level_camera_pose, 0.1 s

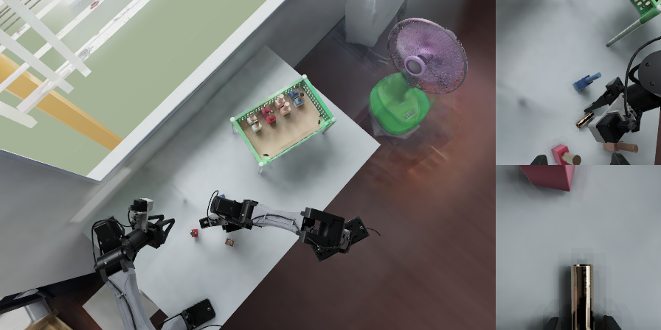R -96 1307 22, -42 90 -12, -27 0 96, 31. L -258 1106 17, 57 64 52, 82 -50 -28, 45. Camera 1322, 0 99 17, 100 0 0
R476827256458590488473500596031 L436777254557564552582450472045

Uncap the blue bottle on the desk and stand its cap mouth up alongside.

R476826256457589488472500596032 L436777254557564552582450472046
